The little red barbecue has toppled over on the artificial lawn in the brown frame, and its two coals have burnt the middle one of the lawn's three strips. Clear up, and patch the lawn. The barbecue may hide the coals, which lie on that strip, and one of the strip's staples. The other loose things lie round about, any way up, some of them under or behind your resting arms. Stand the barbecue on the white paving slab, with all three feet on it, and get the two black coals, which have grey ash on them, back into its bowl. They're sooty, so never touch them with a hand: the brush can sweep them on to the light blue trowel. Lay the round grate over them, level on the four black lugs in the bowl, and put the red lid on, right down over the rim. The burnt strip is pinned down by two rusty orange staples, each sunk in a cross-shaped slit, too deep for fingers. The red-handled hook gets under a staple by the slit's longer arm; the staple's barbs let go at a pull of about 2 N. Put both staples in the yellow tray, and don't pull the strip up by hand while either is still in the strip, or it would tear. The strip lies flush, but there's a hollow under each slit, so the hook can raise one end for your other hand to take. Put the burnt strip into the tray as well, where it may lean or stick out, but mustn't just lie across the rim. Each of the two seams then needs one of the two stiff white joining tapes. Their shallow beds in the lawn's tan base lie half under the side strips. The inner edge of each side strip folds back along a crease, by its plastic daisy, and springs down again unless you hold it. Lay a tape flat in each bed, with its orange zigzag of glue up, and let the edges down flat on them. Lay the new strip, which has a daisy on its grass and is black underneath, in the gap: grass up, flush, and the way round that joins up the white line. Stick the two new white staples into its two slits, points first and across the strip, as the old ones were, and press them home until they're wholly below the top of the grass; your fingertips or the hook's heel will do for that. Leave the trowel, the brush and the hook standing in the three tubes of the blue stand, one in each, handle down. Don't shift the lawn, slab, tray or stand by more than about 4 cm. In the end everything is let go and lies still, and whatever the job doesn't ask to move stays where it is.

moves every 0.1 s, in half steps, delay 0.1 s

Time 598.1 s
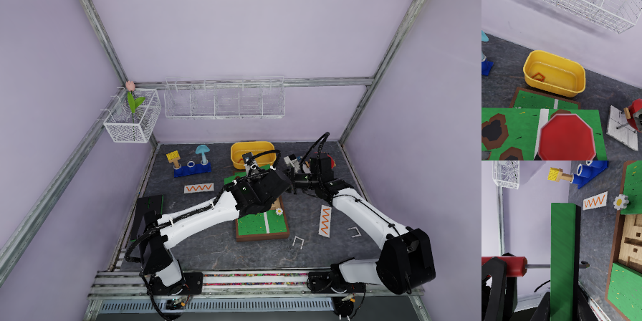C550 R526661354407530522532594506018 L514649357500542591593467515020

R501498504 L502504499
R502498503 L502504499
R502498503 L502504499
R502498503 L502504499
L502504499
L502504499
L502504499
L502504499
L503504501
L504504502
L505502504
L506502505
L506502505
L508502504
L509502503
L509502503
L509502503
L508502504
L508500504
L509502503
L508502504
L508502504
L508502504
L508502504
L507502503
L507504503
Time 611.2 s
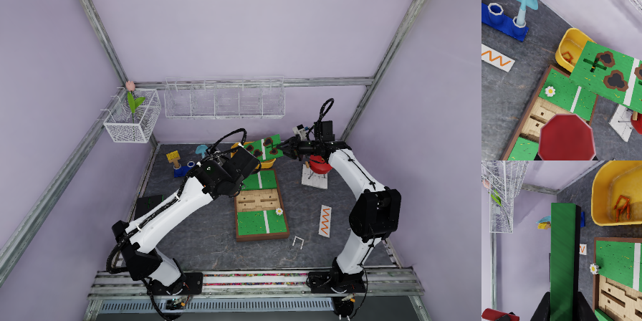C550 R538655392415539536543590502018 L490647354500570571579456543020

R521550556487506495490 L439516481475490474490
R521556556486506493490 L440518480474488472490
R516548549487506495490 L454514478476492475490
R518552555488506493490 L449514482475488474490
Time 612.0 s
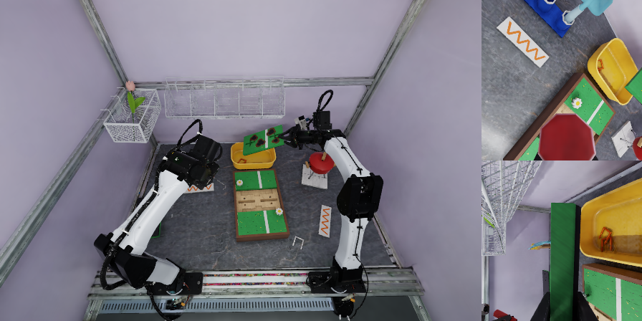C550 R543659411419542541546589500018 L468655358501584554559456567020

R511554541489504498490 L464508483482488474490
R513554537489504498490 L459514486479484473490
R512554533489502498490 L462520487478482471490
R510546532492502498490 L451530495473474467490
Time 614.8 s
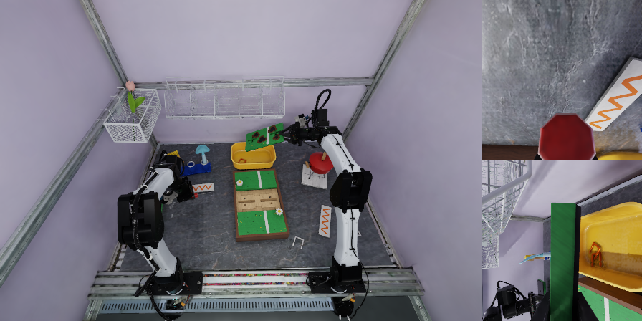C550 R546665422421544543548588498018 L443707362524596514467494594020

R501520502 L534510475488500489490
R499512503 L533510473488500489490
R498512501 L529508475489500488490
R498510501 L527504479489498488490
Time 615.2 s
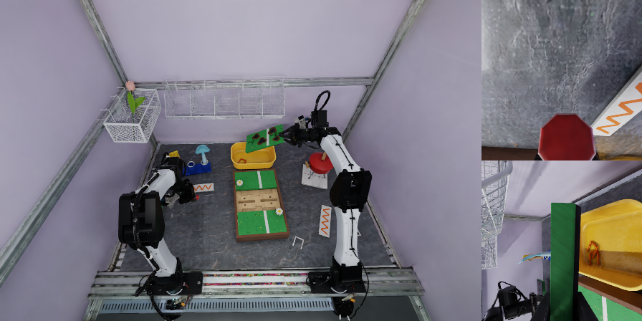C550 R546666422421544543548588496018 L444709361525596512467497594020

R500510500 L525500483490498490490
R500510500 L525498483490498490490
R500510500 L525498483490500490490
R498510501 L525498483490500490490
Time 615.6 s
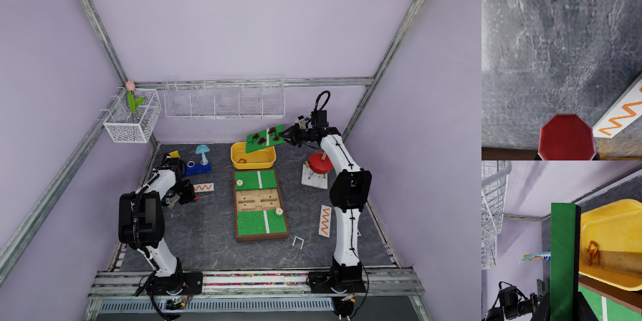C550 R546666422421544543548588496018 L444709360525596512467497594020

R498510501 L525498483490500490490
R498508501 L525498483492500488490
R498508501 L525496483492500488490
R500508500 L525496483490500490490
R498508501 L524496482490500490490
R498508501 L524496482490500490490
R498510501 L524496482490500490490
R498508501 L524496482490500490490
R500508500 L525504483492500488490
R498508501 L520520487492500488490
R498508501 L514528488493498490490
R498508501 L509524492496498493490
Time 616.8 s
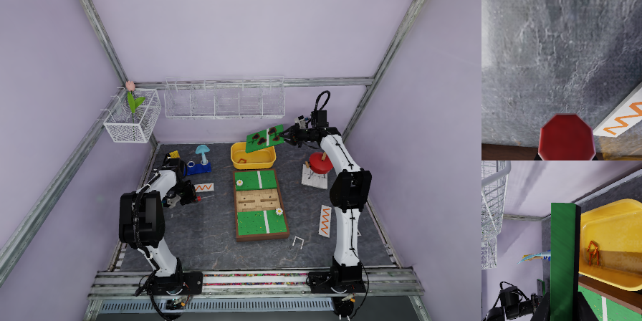C550 R546666422421544543548588496018 L446711359528596510467500594020

R498508501 L508512497
R500508500 L507500503
R500508500 L506498501
R500504500 L506498498
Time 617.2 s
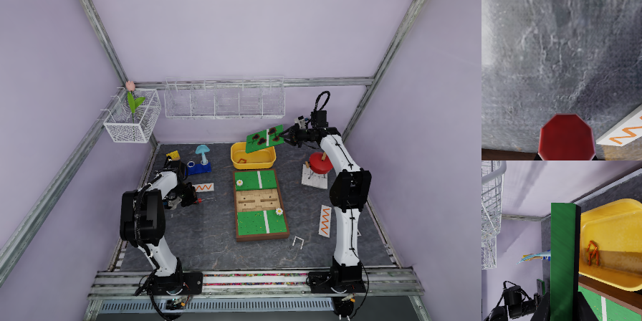C550 R546667422421545542548588496018 L446713359529595509467501594020

L505500497
L505498497
L505498497
L505500497
L505500497
L505498497
L505498497
L505498497
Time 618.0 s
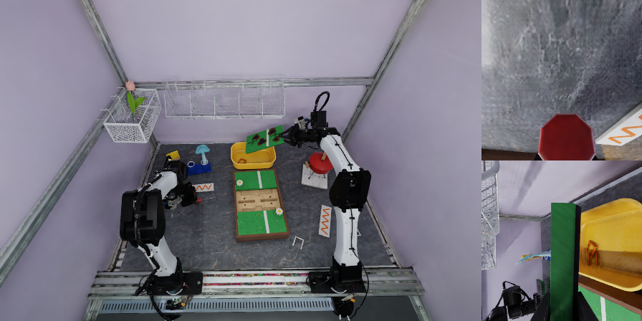C550 R546668422421545542548588496018 L447713359529595510467500594020

L505498497
R499512503500498500490 L505504497
R499524506499496498490 L505508497
R500544510501492497490 L505514497
R499552513502490496490 L503518498
R496550512505488497490 L502520499
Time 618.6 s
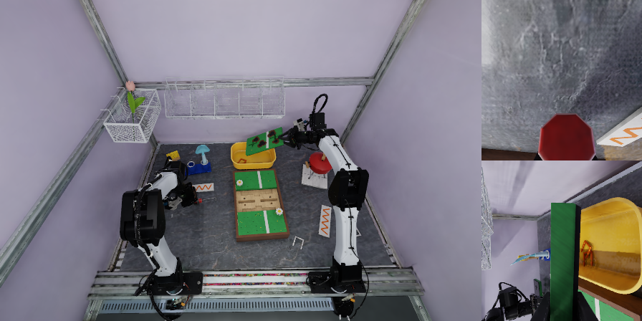C550 R546674423421547541549587494018 L447714359530595509467501594020

R495540511505486497490 L502520499
R493526507508488497490 L500520500
R493518504509488499490 L501518502
R496516501507490500490 L501516502
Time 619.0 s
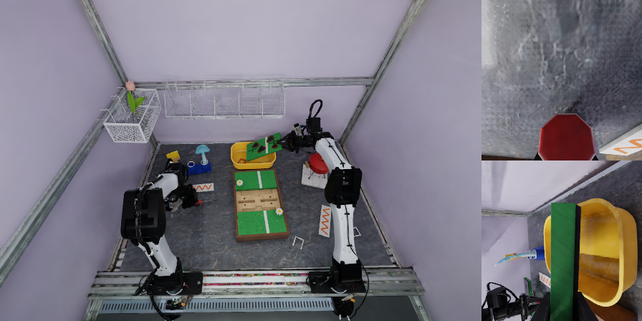C550 R546683425421549537551586496018 L447717358530595509467502594020

R494520502506490501490 L501516502
R495526503504492502490 L503510501
R495524503506492501490 L502508499
R495510503506494501490 L502504499
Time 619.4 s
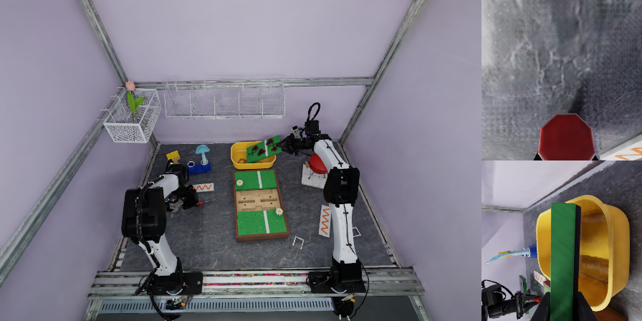C550 R546689425421550535552585497018 L447718359530595509467501594020

R495504503508494502490
R495504503507494503490
R495508503507494503490 L501504497
R496514501504494502490
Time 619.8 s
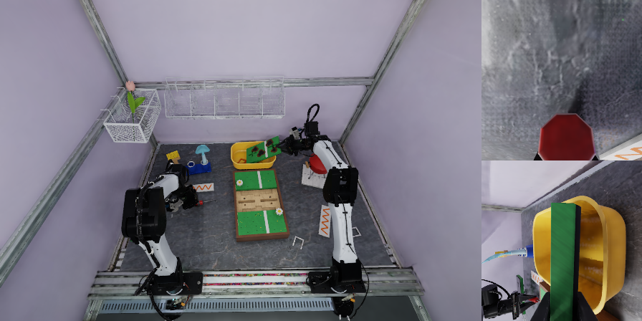C550 R546691426420550535552585499018 L447718359530595510467501594020

R496514501504494502490
R496514501504494502490
R496508501
R496504501
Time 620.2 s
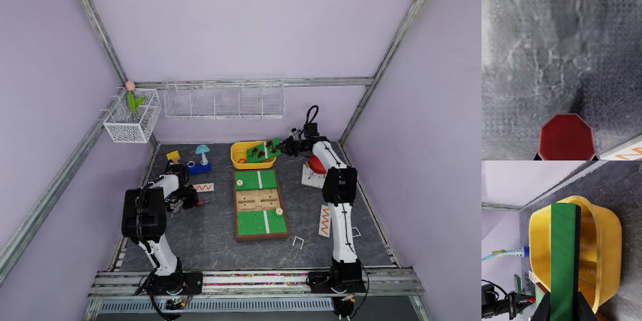C550 R546693426420550534553585499018 L447719359530595510466501594020

R494498499
R494494499
R494494499
R494494499
R494494499
R494494499
R494494499
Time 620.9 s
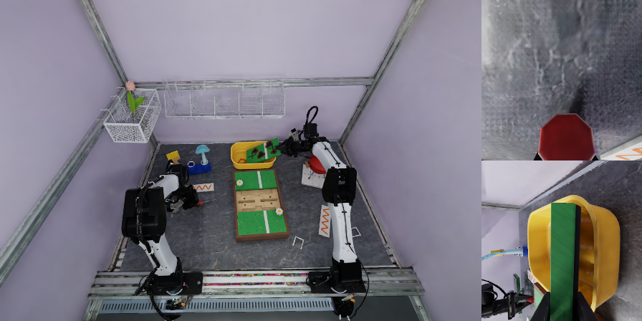C550 R546694426420549534552585500018 L447719359531595510466501594020

R497496499
hold
hold
hold
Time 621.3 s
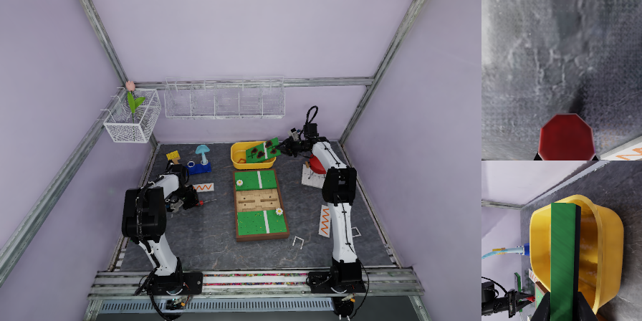C550 R546694426419548533552586502018 L448719359531595510466501594020

R498500501500500500540 L500500500500500500527
R500500500500500500540 L499500498500500500527
R500500500499500498531 L500500500500500500522
L499496503
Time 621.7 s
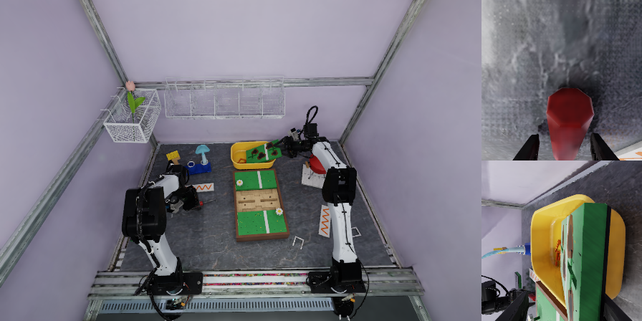C550 R546693426419548533551586502056 L448719358531595509466502594045

L501494504
L499494506
L499494506
L499494506
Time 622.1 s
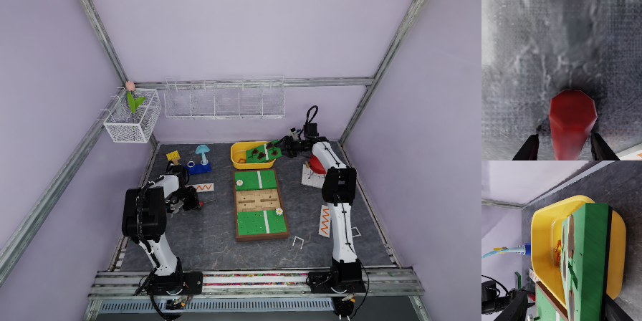C550 R545693426419548533551586503057 L448719358531595508466503594045

L501494504
R500504500 L502494506
R500504500 L501494504
R501504502 L499494506
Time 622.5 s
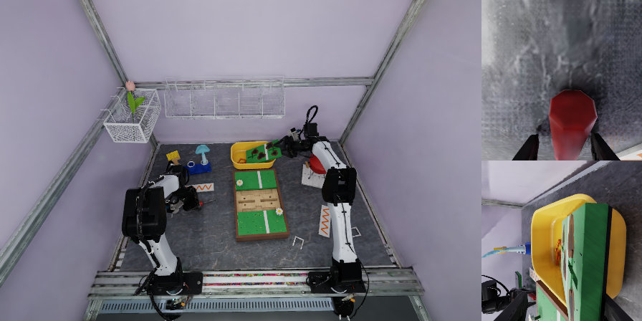C550 R545693426419548532551586502057 L448719358531595508466503594045

R501504502 L499494506
R501504502 L499494506
R501504502 L501494504
R501504502 L501494504
R502504503 L501494504
R501504502 L499494506
R501504502 L499494506
R501502502 L499494506
L501494504
R501502502500502500515 L498482504
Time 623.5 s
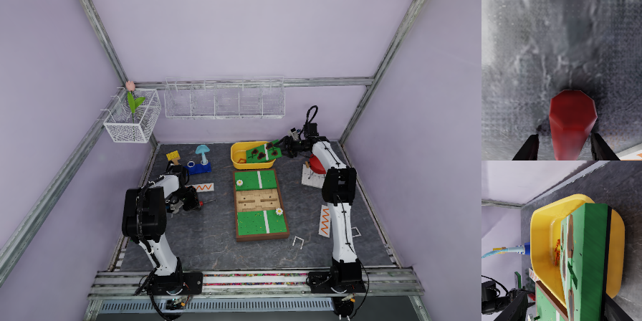C550 R546693426419548533552586502057 L448719358531595508466503594045

R501500502500502500515 L492472503
R503504501501502497508 L488452501
R506508498 L482434502
R515504494500502493500 L480424506507502500500
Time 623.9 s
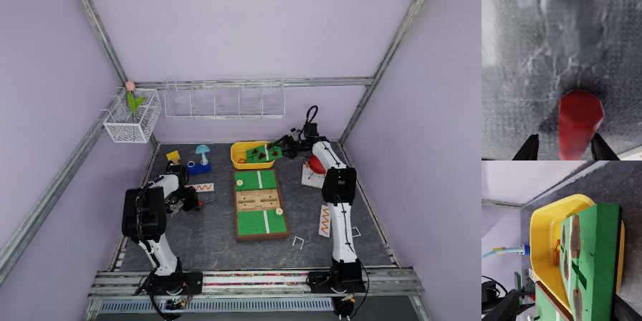C550 R546693426419549533552585502072 L447718357531595506466505594045

R523500491500504490500 L480424506507502500500
R535488488502506489500 L487438502507502500500
R546478486502508489500 L490452500
R548458482502508492500 L494462499510514500500
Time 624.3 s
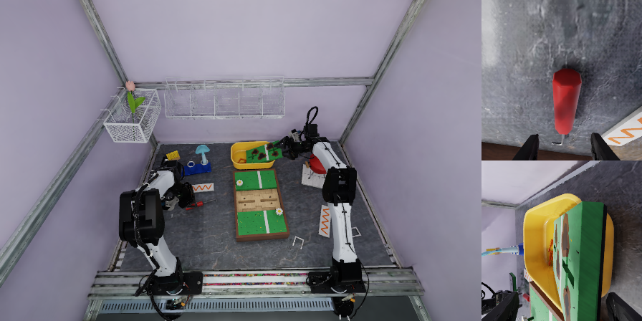C550 R548697426421552533555584500072 L445711357531595507466505594045

R546430483505508494500 L495466503514524503500
R530410473507506496500 L495468511527554504500
R518404459507504496500 L495468513536580507500
R515414447502502489500 L496468515544606509500
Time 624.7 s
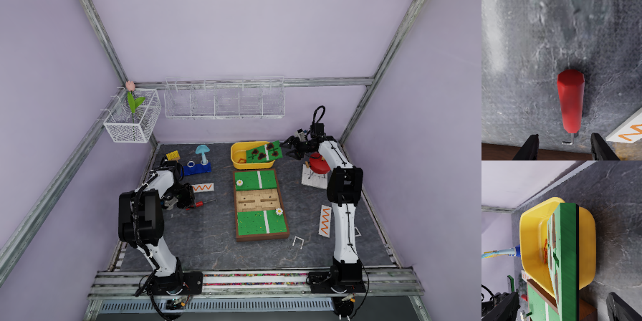C550 R555693424424554536557582497072 L444711356531595504480502598045

R520428440500504483500 L496468515550622510500
R532440430498506472500 L496468515553628510500
R543452418495508467500 L496470515554632512500
R537460434498508472500 L496470515544600509500
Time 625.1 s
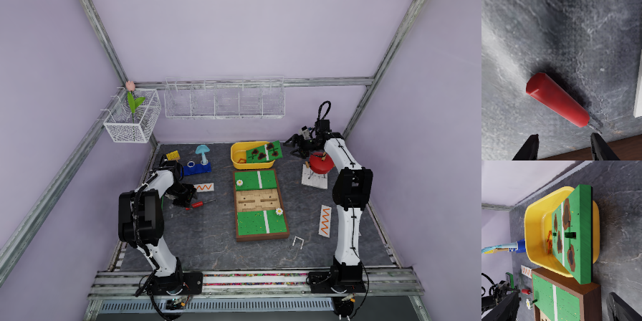C550 R558684416429560536563577496072 L444711356531595504534485593045

R539464430498508472500 L496470515542594508500
R545472424497510471500 L496470515542592508500
R545478421494510470500 L494470516542588508500
R549476416496510469500 L495470518542594508500
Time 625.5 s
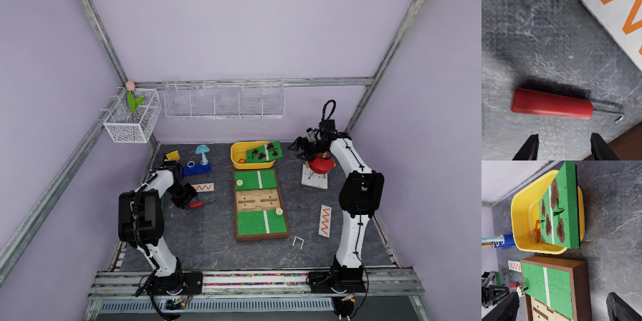C550 R562681406438570536573568492072 L445711355531595504572474565045

R550476413496512469500 L495470518544598509500
R548484414495510472500 L495470518542592508500
R550490413494512470494 L496472519544594509500
R553494414496512469494 L496472519544596509500
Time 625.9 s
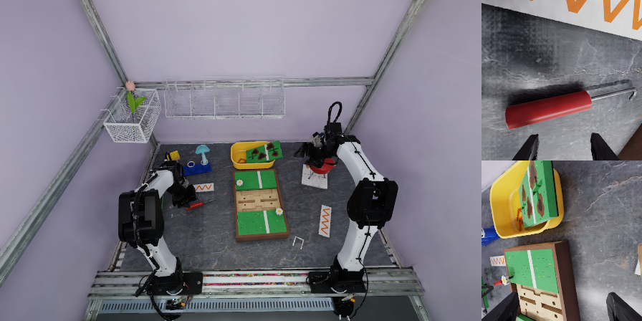C550 R568679395450578537581558488071 L445711355531595503592469524045

R549500419495510472500 L495470521543588507500
R549502416497510471500 L496470519542586505500
R549504416496512469500 L497470521541586506500
R545508421497512471500 L497470521538574506500
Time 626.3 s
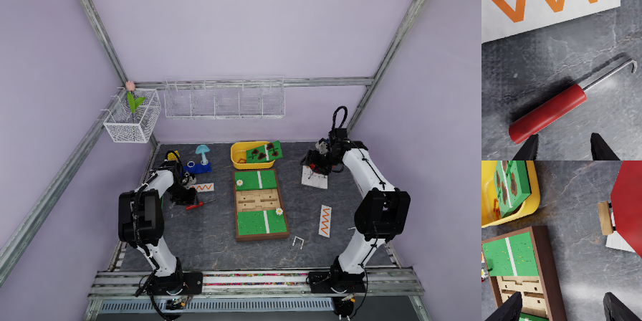C550 R574681383462585536587546483067 L444711354531595503594471481045

R547508423497512471500 L497470521537568504500
R547514420497512471500 L497470521535564505500
R544516426498510472500 L497470521532556505500
R546520425498510472500 L497470521531548503500
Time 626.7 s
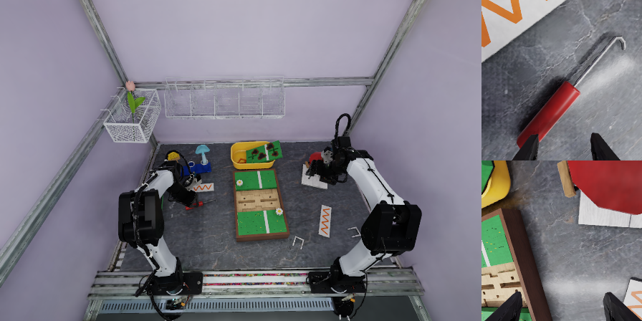C550 R580684372474591534591534478067 L444711354530595503583475450045

R547522427500512471500 L497470521528544503500
R544522434499512474500 L500470522526536502500
R543526432501512473500 L499470520524528500500
R544528434501512473500 L500470522522522500500
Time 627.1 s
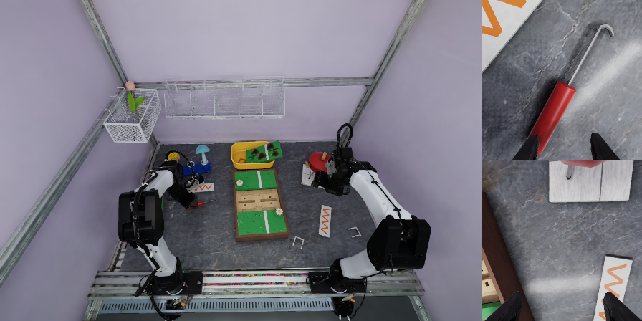C550 R585688361486594532594523474067 L444711354530595503572480433045

R541528436500510476500 L500470522520518501500
R537532436499510477500 L500470522517514503500
R536538435500510478500 L503470522516512506500
R530536441499508481500 L504468524513510505500
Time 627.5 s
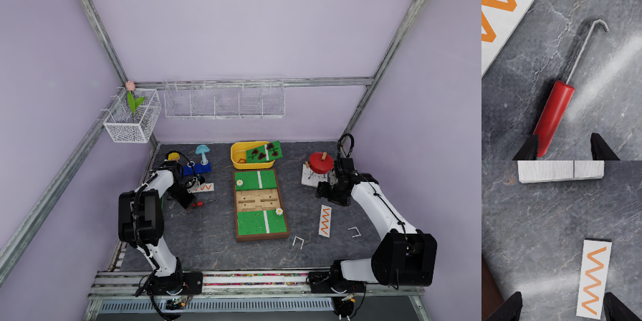C550 R589694351497595530595513470067 L444711354529596503567482428045

R527538440499508484500 L511468524510516515500
R524534450500508483500 L517466525507522522500
R520528458501506487500 L516472520506520520500
R516526460499506488500 L513480515500522524500
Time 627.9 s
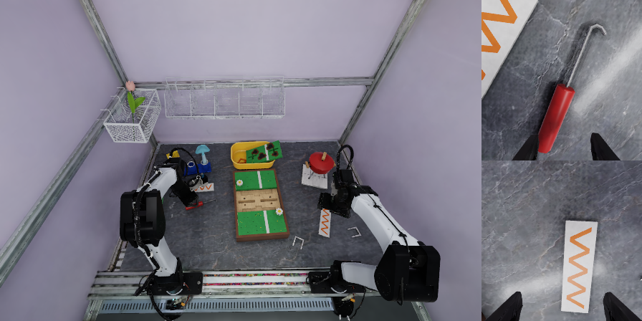C550 R592700342503596527595506468067 L445708356522597503563488423045

R515522465499506491500 L508488512495522528500
R514522467499506491500 L509490513496520527500
R510520469498504494500 L513486513496524529500
R508516473499504496500 L511484509494526533500
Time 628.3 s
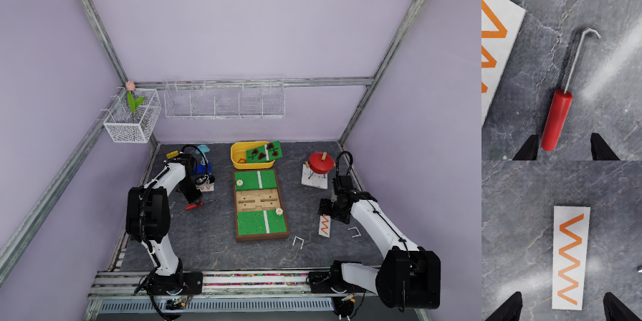C550 R593704338506597524595502468067 L448708357509600498555493417045

R508510480501504494500 L508484512496520527500
R508506483502504496500 L507486510495520525500
R508502487502504496500 L503486505495518525500
R508502487502504496500 L504486509497516521500
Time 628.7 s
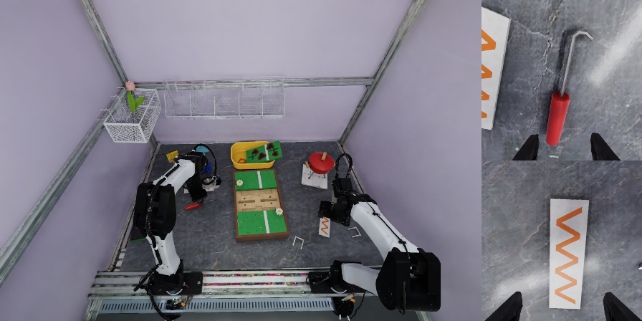C550 R593705336506597524595502467067 L450707358495600494547497412045

R505502487 L508486509497516521500
R505504487 L507486507496516522500
R507504488 L507486510496516519500
R507504488 L507488507497514517500
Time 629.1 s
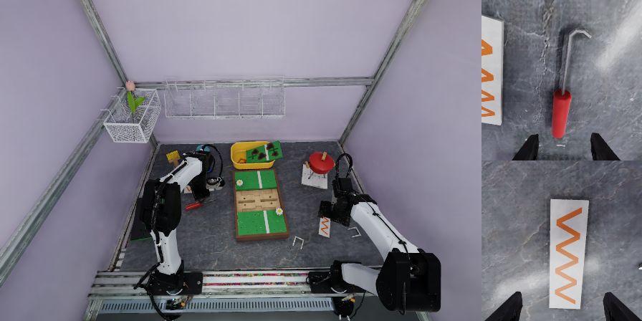C550 R593705336506597524595502468067 L451706359483598492540500408045

R507502486 L503488505497510514500
R507504486 L502488506500508510500
R507504486 L502488506501506504500
R505504487 L502490506
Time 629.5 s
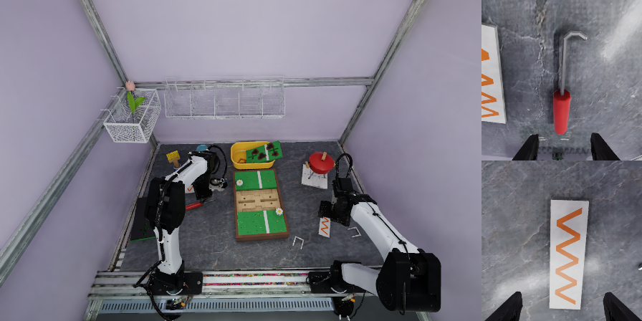C550 R593705337506597524595502468067 L452706359476597491536500407045

R505504487 L504490507
R507504486 L504490507
R507504486 L504490507
R507504486 L504490507
R505504487 L506490508
R507504486 L506490508
R507504486 L504492507
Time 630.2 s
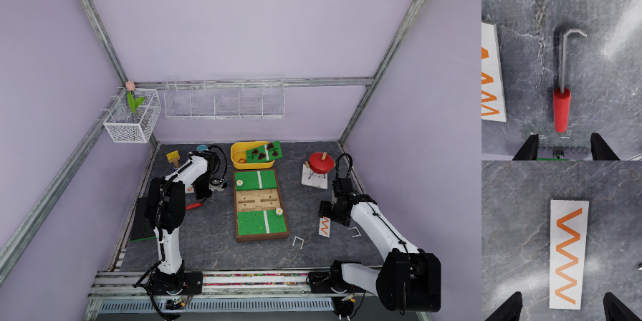C550 R593705337506597524595502468067 L451706359476597491535500406045

R507504486 L505494504
R505504487 L505496504
R505504487 L505494504
R507504486 L505494504
R507504486 L505494504
R507504486 L505496504
R505504487 L505496504
R507504486 L503496505
R507504486 L503496505
R507504486 L503496505
R505504487 L502496503
R505504487 L502496503
R507502488 L502496503
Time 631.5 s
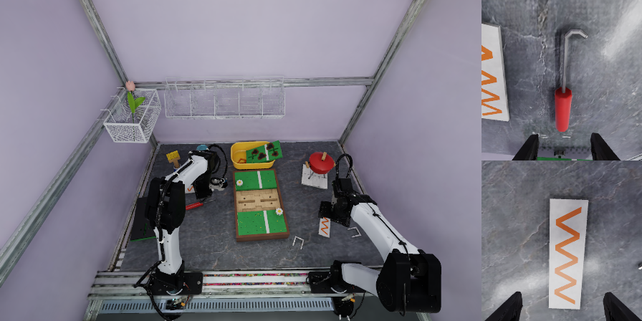C550 R593705336507597524595502467067 L452705359476597491535500406045

R506502491 L502496503
R506502491 L502498503
R506502491
R506502491
R505514494 L500510500
R505526497 L496522498500502500500
R506544501 L491542497500504500500
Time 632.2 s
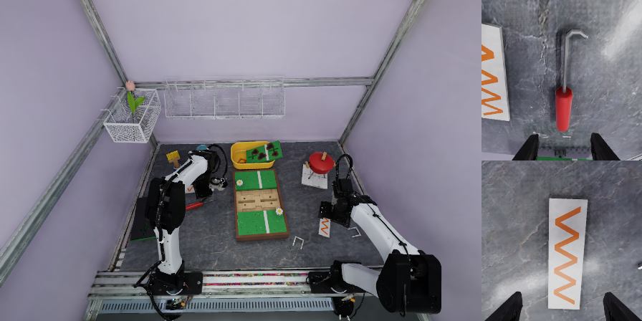C550 R594706336507597525595502467067 L452705359476597492534500406045

R506550505 L487554495
R507544507 L490546500503504501500
R507536510 L492540506
R508528512 L491536508
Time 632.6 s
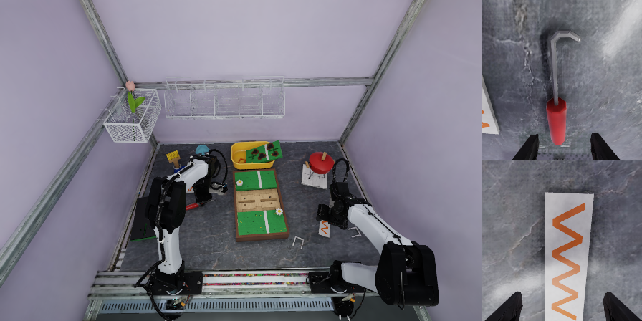C550 R594713336507597523595501467067 L451711357475596490532499405045

R507526507 L490532507
R507524503 L489528505
R508524502 L489526505
R507524500 L488528503
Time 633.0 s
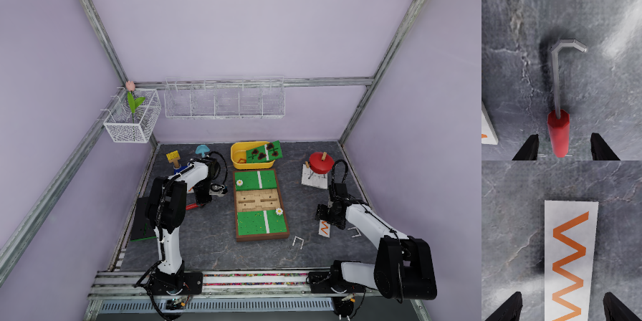C550 R594716338507597525594501467067 L451715358475597492531500405045

R506524498 L489526502
R506522498 L488526501
R506520498 L488524501
R505516497 L488520501
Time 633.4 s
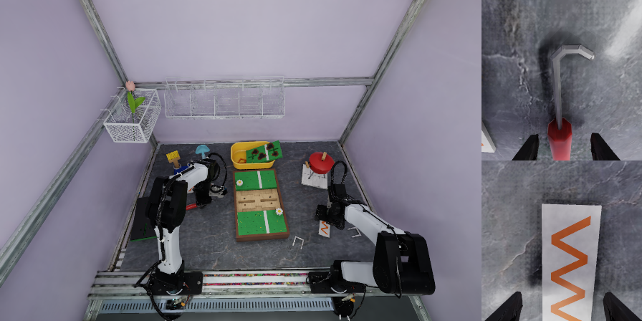C550 R594718339507597525594501467067 L450717358475597493531501405045

R504512495 L489516502
R504508492 L491512501
R503508491 L493510500
R503508491 L492510498
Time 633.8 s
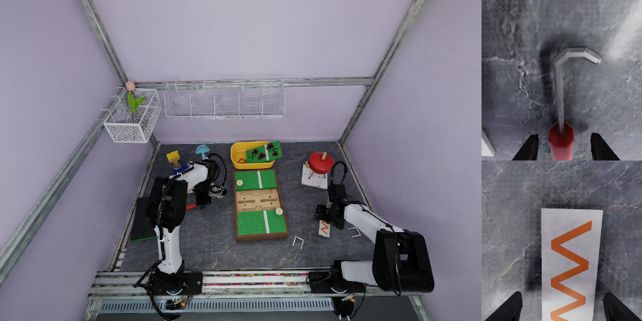C550 R595719340508596526594501467067 L450718358475597493531501405045

R502508489 L492510498
R502508489 L492510498
R503508491 L492510498
R503508491 L492510498
R503508491 L492510498
R503508491 L492508498
R502508489 L494506499
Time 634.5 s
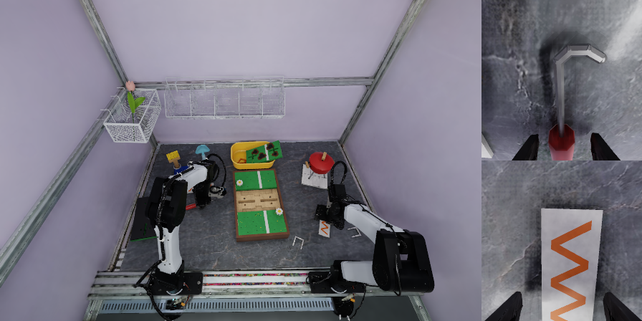C550 R595719340508596526594501467067 L449719358475597493531501405045

R503508491 L498502501
R503506493
R504502495
R504502495
